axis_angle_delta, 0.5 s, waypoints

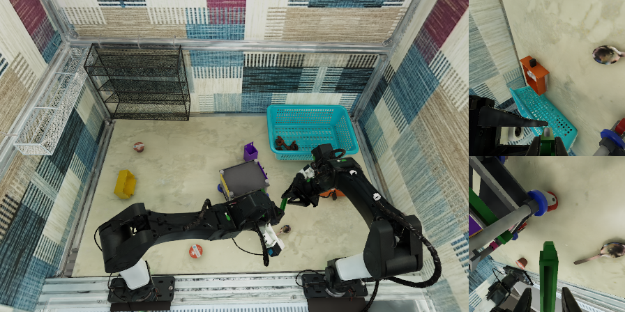R 245 -165 141, 3 61 -79, -43 -71 -56, 26. L 188 -129 149, 35 -73 -58, 6 64 -77, 11. Camera -168 33 982, 57 -3 -82, -2 -100 1

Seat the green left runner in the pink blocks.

right position: 0.4 -1.8 2.6; rotation: 0.18 -0.84 0.52 6.1; gripper: 1.8
left position: 0.1 -0.1 0.3; rotation: -0.90 -0.27 0.35 0.5; gripper: 0.0
